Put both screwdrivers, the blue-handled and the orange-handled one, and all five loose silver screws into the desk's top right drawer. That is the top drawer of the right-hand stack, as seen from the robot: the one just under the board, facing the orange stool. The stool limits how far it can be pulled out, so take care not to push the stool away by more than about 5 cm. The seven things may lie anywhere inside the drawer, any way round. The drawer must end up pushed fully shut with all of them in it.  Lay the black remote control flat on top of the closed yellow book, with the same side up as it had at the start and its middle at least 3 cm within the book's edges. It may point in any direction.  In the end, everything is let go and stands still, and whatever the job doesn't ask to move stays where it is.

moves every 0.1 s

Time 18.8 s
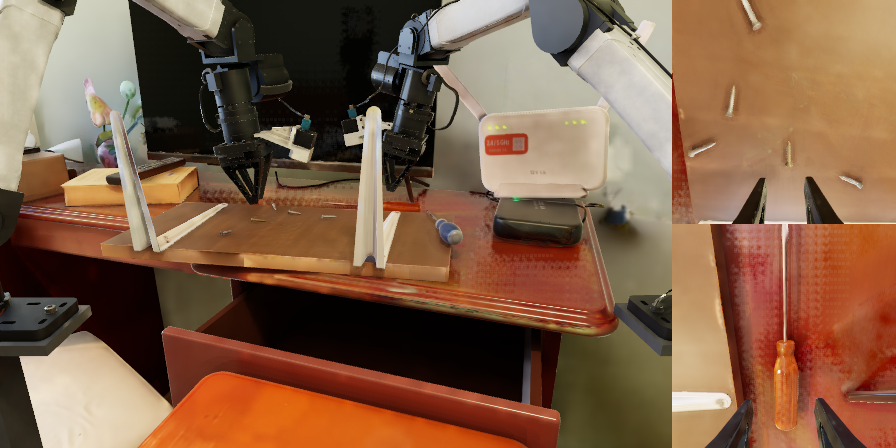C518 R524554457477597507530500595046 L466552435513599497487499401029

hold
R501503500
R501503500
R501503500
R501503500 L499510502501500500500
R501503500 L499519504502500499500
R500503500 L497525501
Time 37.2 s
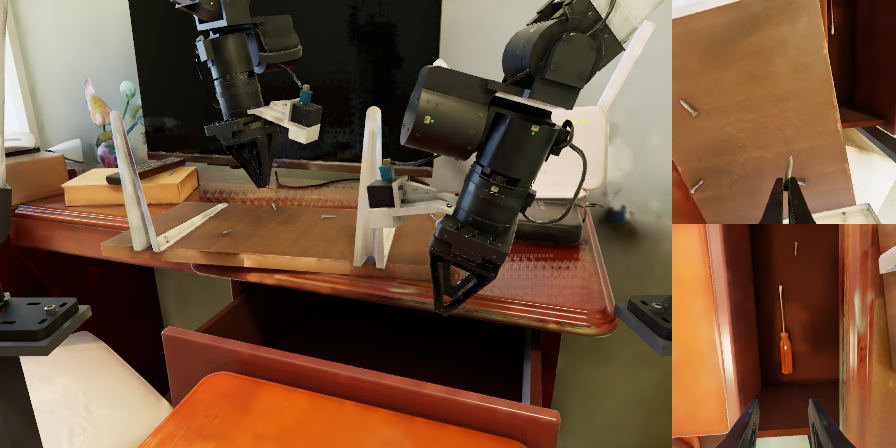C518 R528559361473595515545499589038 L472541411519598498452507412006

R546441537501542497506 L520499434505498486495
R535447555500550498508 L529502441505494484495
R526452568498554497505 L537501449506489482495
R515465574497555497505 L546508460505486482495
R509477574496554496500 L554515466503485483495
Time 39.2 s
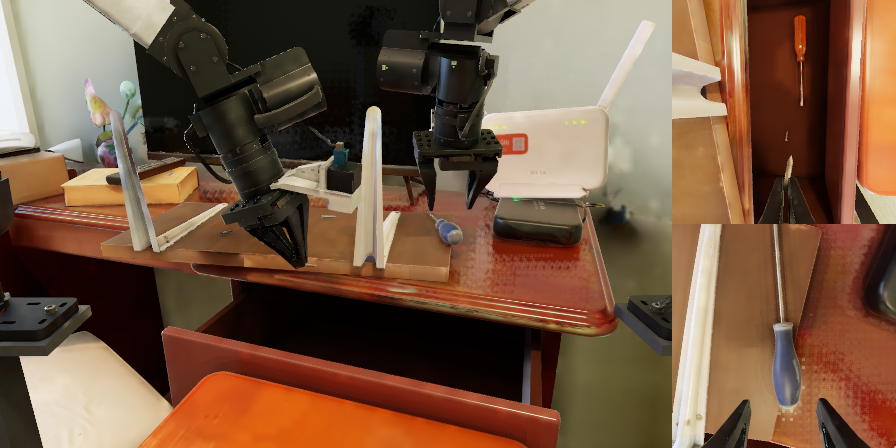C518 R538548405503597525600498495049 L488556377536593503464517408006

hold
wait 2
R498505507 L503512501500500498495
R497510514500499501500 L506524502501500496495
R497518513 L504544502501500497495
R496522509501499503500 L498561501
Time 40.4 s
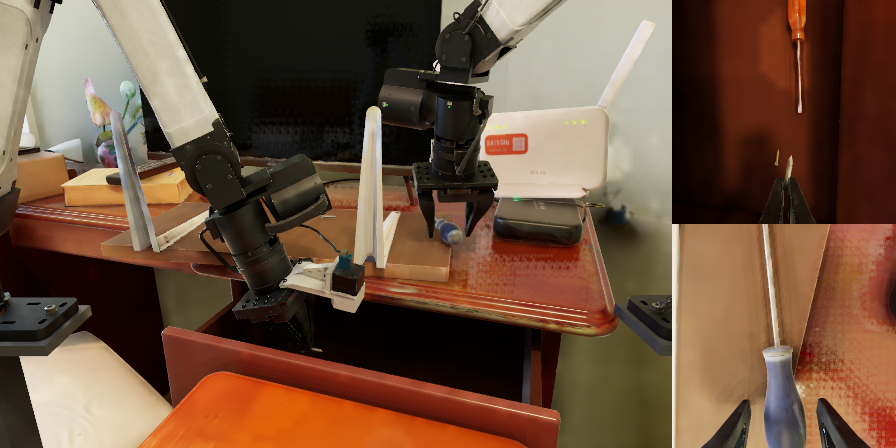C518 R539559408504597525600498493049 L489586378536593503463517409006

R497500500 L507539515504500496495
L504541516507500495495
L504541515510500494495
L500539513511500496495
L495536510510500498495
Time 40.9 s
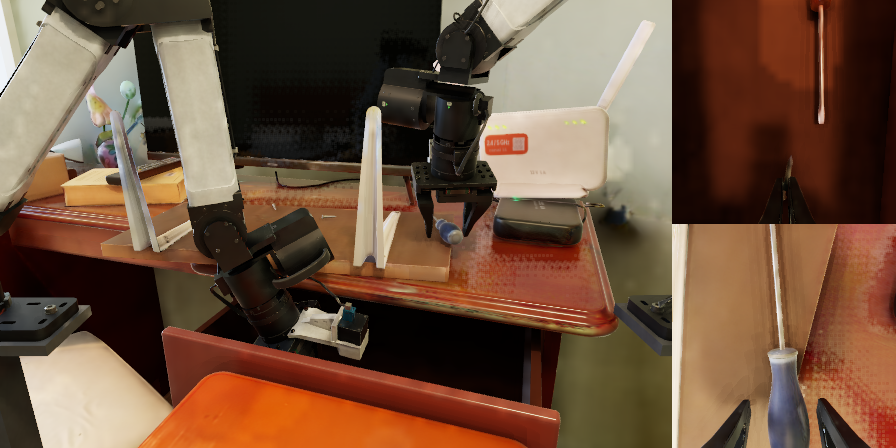C518 R538560408503597526600498495049 L491603382539591510465525410006

L495522507508501498495
L496511505505501498495
L497503502503501499495
L494504500
L491505499
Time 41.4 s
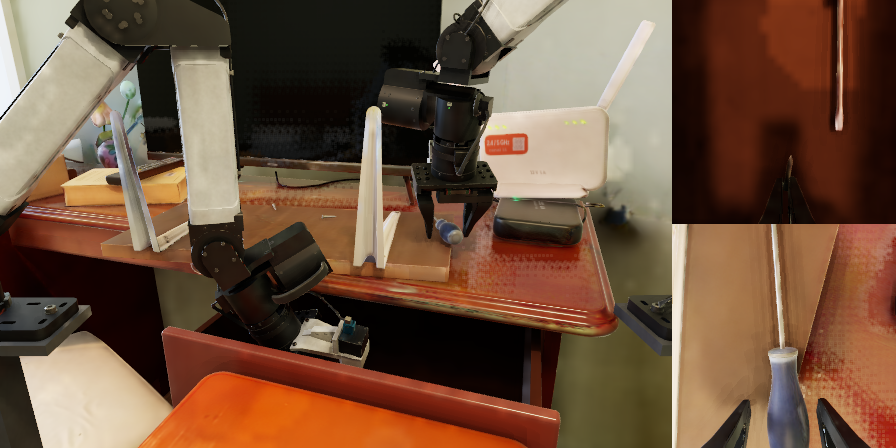C518 R538560408503597526600498496049 L492606384543589515466531411006

L491506499
L490506498
L492505498
L494504499
L498502500
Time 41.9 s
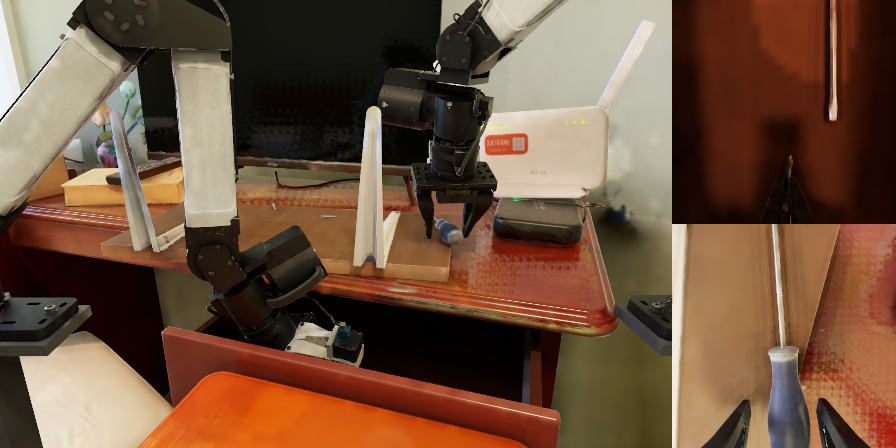C518 R538560408503597525600498496049 L490607384541590515465531412006

hold
hold
hold
R500500500500501500489 L500500500500500500514
R500500500500501500489 L500500500500500500511
R500500500500501500460 L497490492495500501508
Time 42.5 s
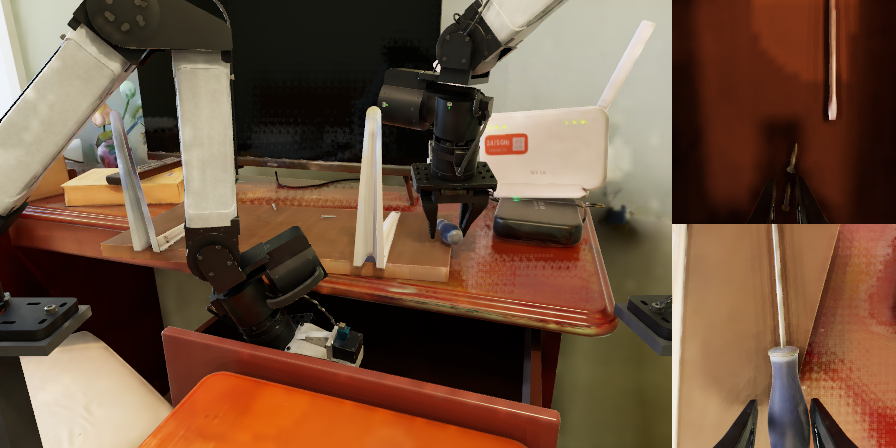C518 R538560408503597525600498496033 L490607384541590515464531412017

R500501500500500500461 L494481485491500503500
R501501500500501500474 L493460482489500504500
R500501500500501500474 L498440482487499502500
R500480501501500502474 L500427484489500501500
R498459501502500504490 L495427487491500503500
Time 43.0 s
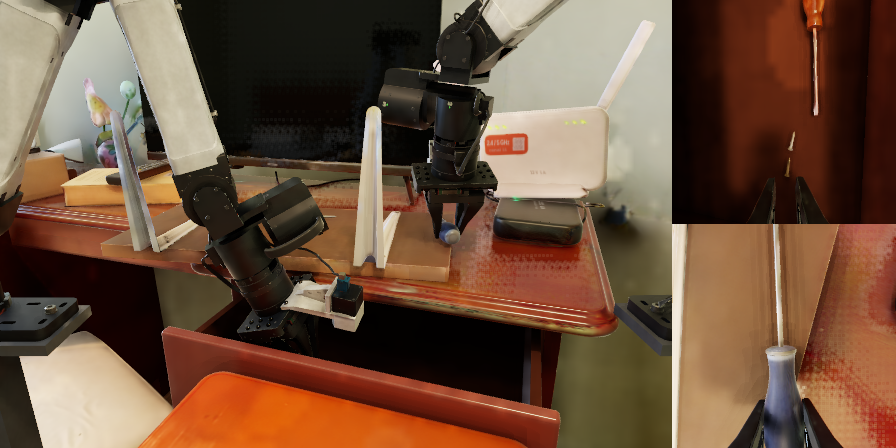C518 R538559408503597525600498496027 L490589381540591508464524410017

R500444498502499504490 L491430489493499505500
R500436496502498503490 L491429492494499505500
R512445475498491498490 L484431496495499505500
R525457456493485492490 L476433499496499504500
R533471432490476489490 L463439513496497504504
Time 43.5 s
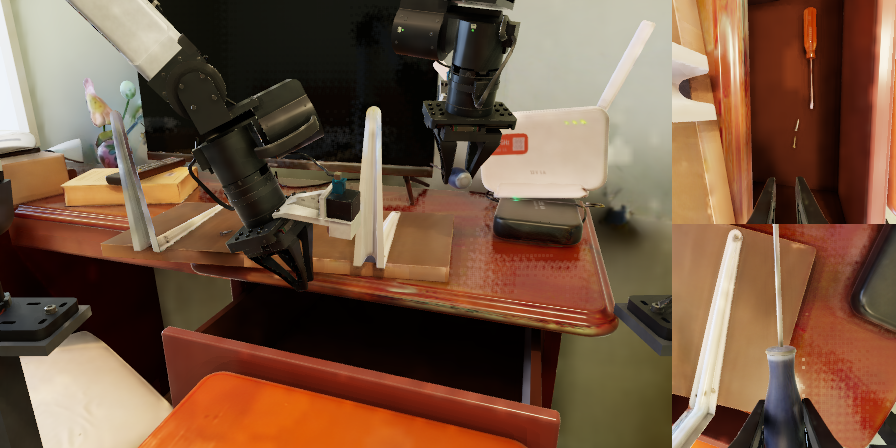C518 R540538401497597526600502503027 L488562381540592506464522409017

R536477421488471488490 L455442529495494504500
R534492414486468486490 L460446548492489505507
R533504412484467482490 L470449556489487505505
R524511412485464484490 L486459562486484506507
R517511414486462489490 L495471563484481508505
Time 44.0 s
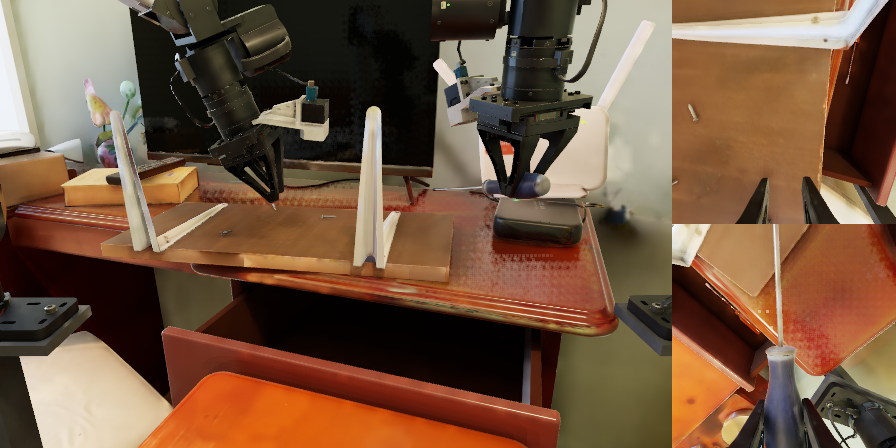C518 R547535367502599511588493547027 L479541408535593509485515402027

R501513431489462496490 L504492557482475513500
R488515447492463500490 L510504552482469515500
R467526474496465503490 L519515546485467515500
R451536492499464505490 L523522544489466514500
R441545511502466506490 L517524533493473511500
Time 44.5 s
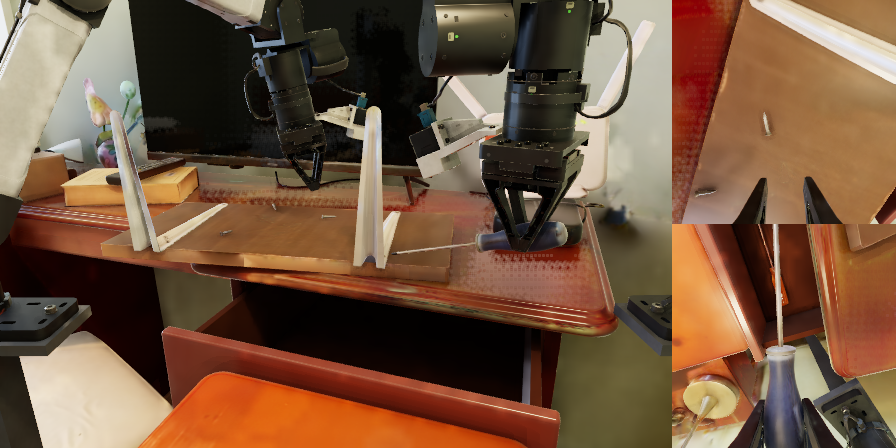C518 R540544352501600504559496581027 L492547433518598504518501402028

R437547522503468507490 L511523522496479508500
R448541525504477506490 L500510508497487505500
R462534522504483504490 L498499503498492503500
R476519512503488504490 L497493500499495501500
R485509507502492503490 L498492501500496501500
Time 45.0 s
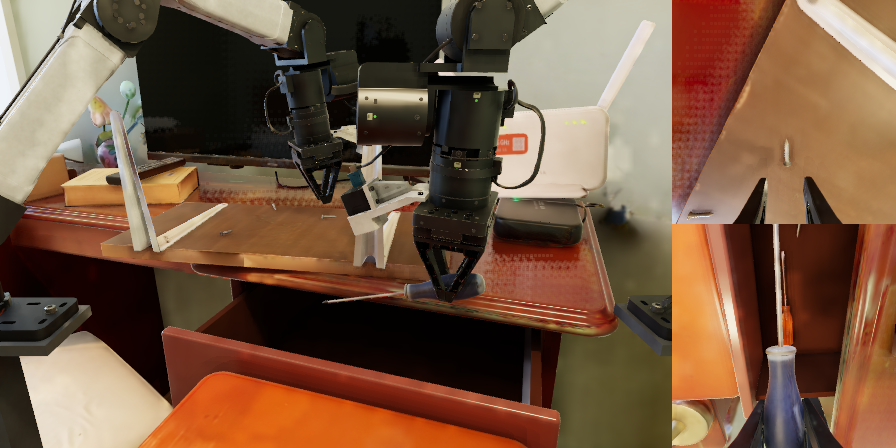C518 R527558358497600506541496591027 L494553436513599504530500404028

R492504505502495502490 L497495500499497501500
R496503504501497500490 L498495500
R498504504 L499495500
R499504504 L498498500
R499504502 L498500499
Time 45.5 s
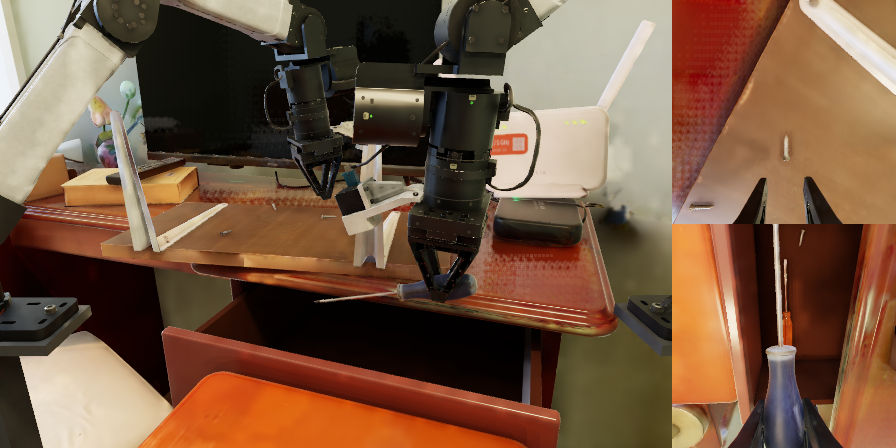C518 R525559359495600506538496593027 L494551436513599503532499405028

R499502501
hold
hold
hold
hold
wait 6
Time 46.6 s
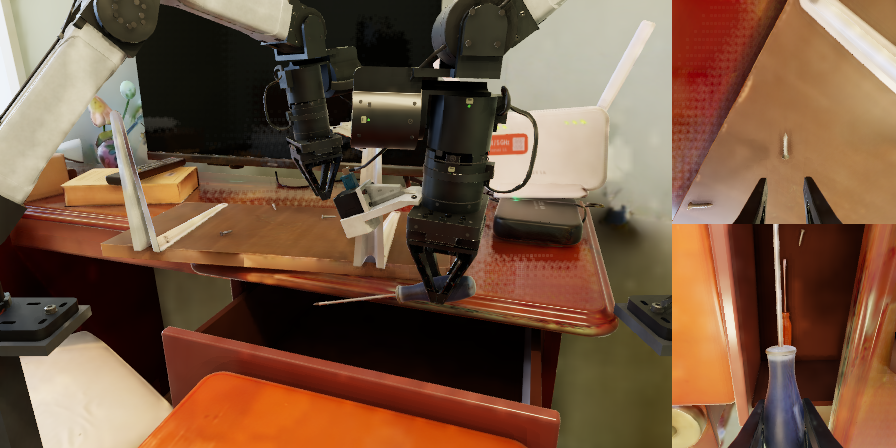C518 R525559359495600507537496593027 L493551436512599503532499405028

hold
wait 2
R496515500500500502490 L503511502501500499500
R491531501501500504490 L507522504
R492550501501500504490 L504529502
R496563501 L501531499
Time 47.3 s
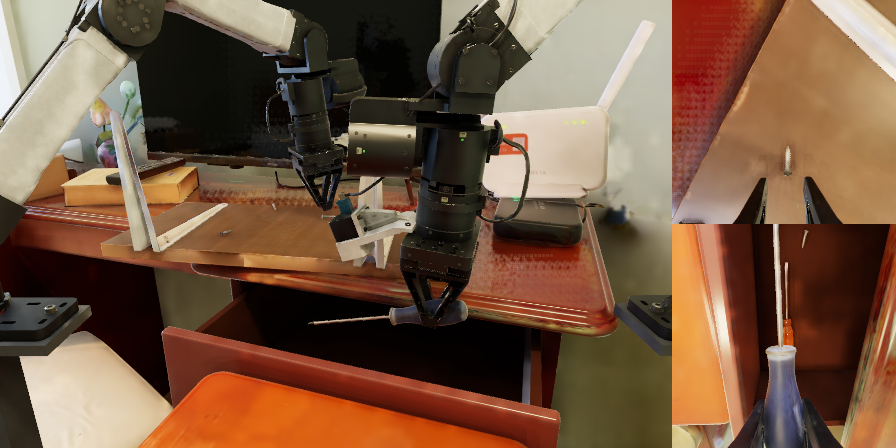C518 R524569360495600507537495593027 L494557436512599502532499405028

R497563501 L500520498500500500500
R494560501500500504490 L502508500
R495550507500499505490 L504503501
R497544513500499505490 L504503501
R499541514500500505490 L504503501
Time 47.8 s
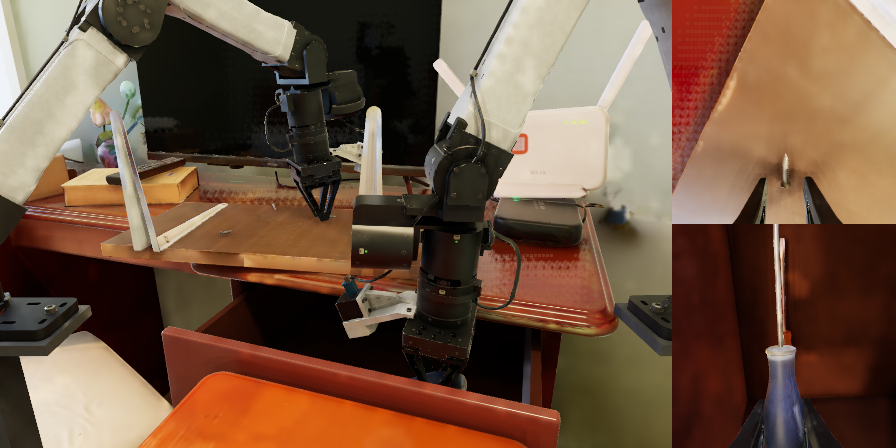C518 R525591362496600507538495592027 L493560436511599502532498405028

R500542511500500504490 L504503501
R502542502500499502490 L503503501
R504541497500498500490 L504503501
R505527497 L504503501
R503513498 L504503501
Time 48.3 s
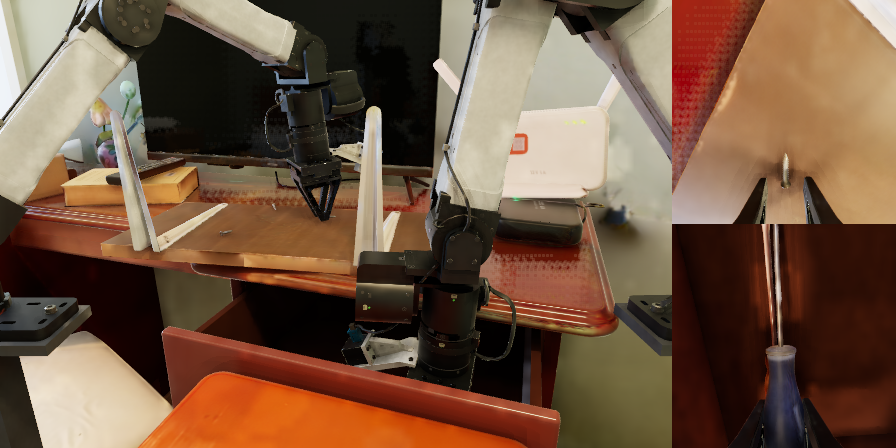C518 R527606364497600507538495592027 L493560436511599502532498405028

R499502499 L503503501
L503503500
R504501499 L502503500
R504501499 L501503499
R505501499 L501503499
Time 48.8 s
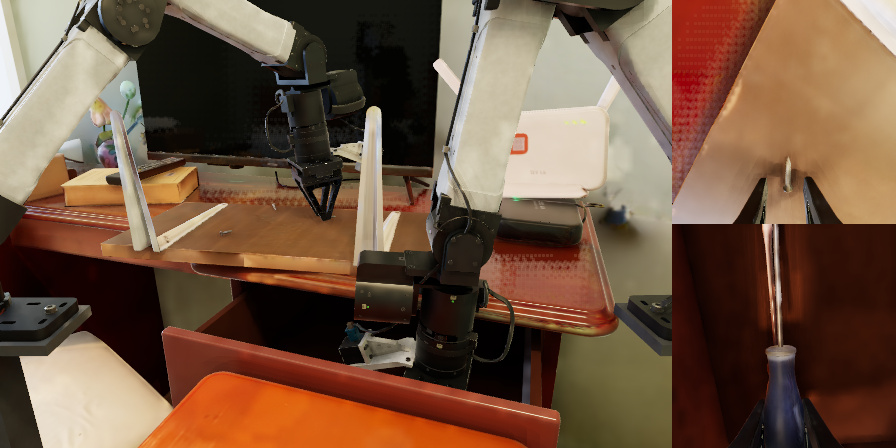C518 R526606364495600507538495592027 L493560436512599503533499405028

R505501499 L500503499
R503500499 L500503498
L500503498
L500503498
L500503498
L500503498
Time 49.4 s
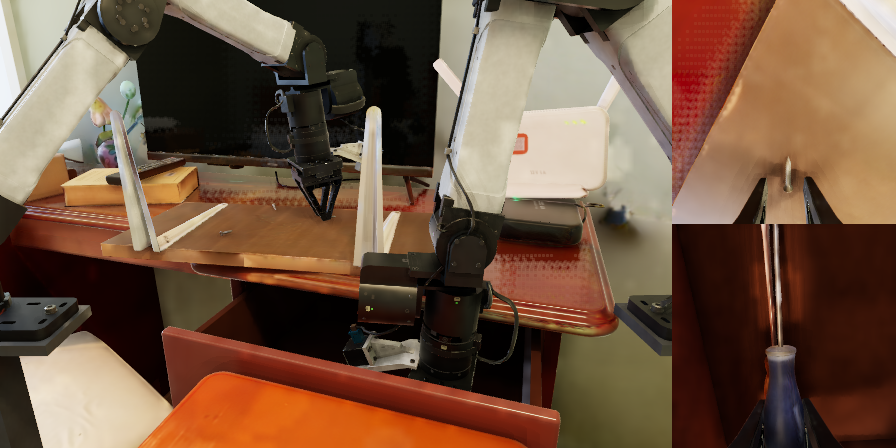C518 R527606364496600507538495593027 L494560436512599503533499405028

R499499499500500501516 L500505498500500501488
R499499499500500501516 L500506498500500501488
R499499500500500500514 L500506497499501500476
R499498500 L499506495498501501482
R497487495 L498504493497501502495
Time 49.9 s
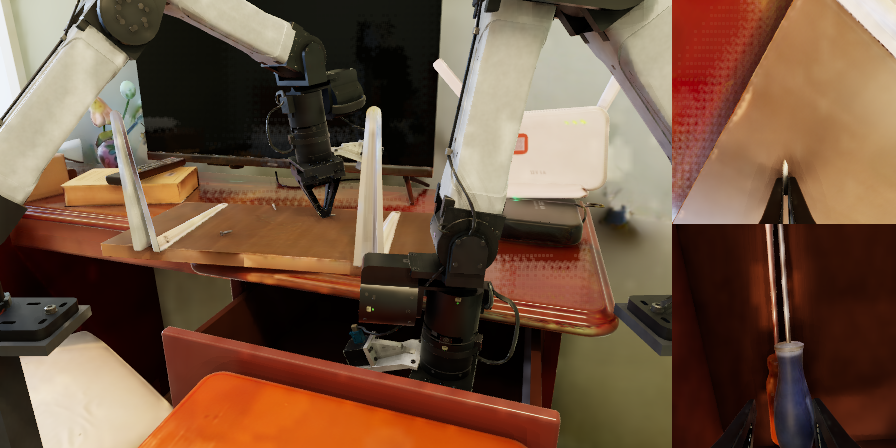C518 R527606363495600507537495593041 L494560438513599506533501406006

R495477489 L498501493497501502495
R494457490 L497476492499502499495
R495442495 L497452492501502497495
R496432498 L491435479503508495495
R500429498498502499500 L485420468505513491495
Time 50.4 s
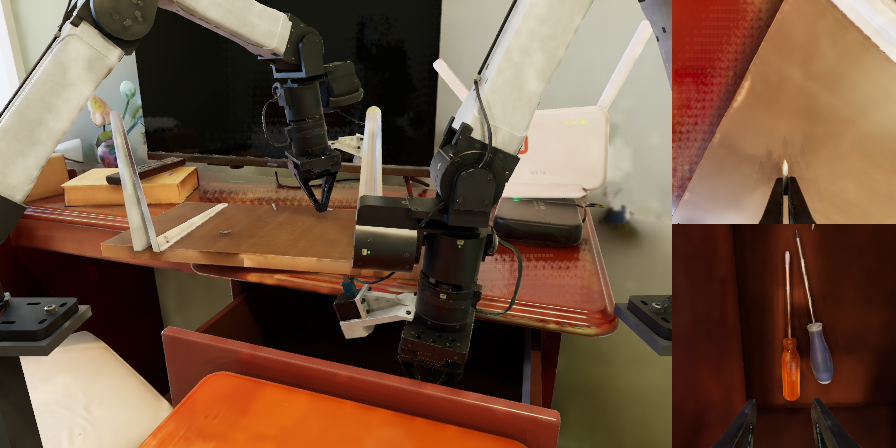C518 R523587362491599509536495593041 L492554436514599506531502405006

R508431498498502496500 L477423450508521489495
R513432497499502494500 L473438438509527488495
R521434487503503496500 L475464427508532490495
R528435479508503498500 L480480426508534490495
R537442469515503501491 L489493425509534490495
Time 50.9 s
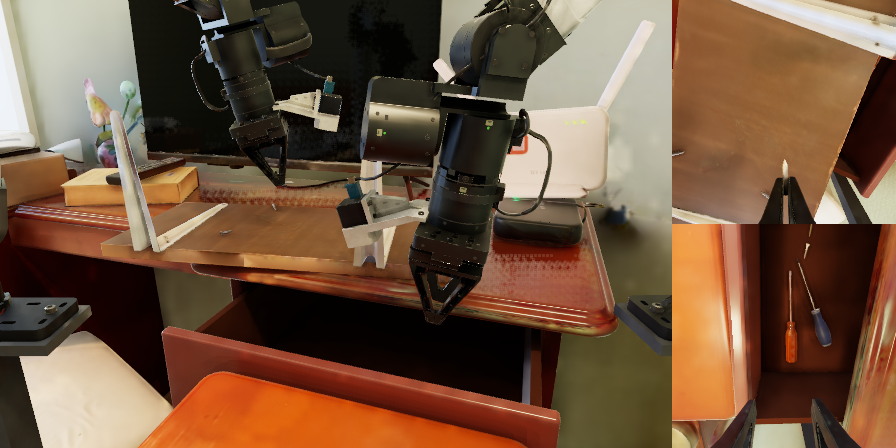C518 R525560356487598512534493594040 L478540410524597508500508400006

R539448468520505504491 L495500425509533490495
R532461476520508505492 L510501432509529489495
R526471487518510505500 L520501442509523488495
R515483502513512504500 L533510456506516489495
R506488509508511503500 L539520466504511491495
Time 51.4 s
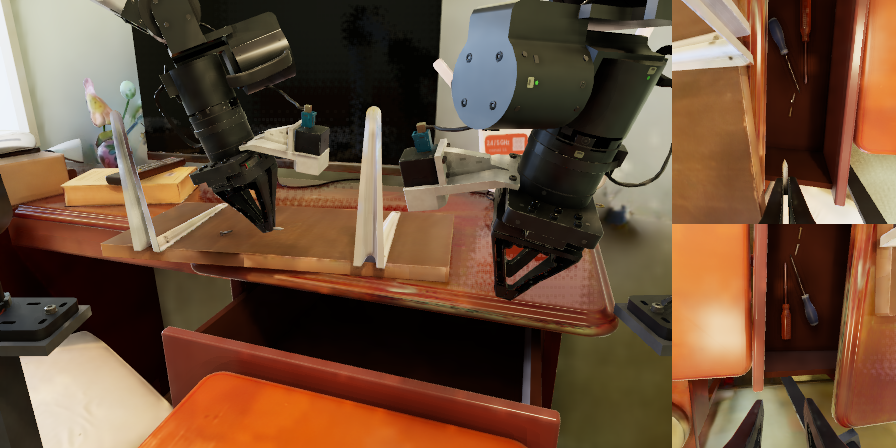C518 R536548344483594530534477591031 L480548382534594504466516407006

R501490510505508503500 L535524480501506494495
R498491507503506503500 L526527489499502498495
R497491505502504503500 L516514497
R497492504501504503500 L511500499500499497495
R497493503501503502500 L508492500501500496495
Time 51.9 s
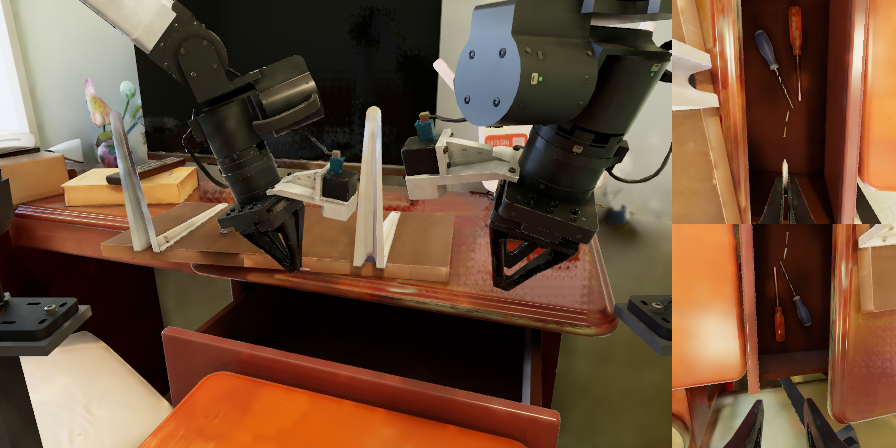C518 R535547345482592534539475589031 L487558378534594503463516408006

R498496502 L505492499
R499498501 L503493499
L501493498
L501493498
L501493499
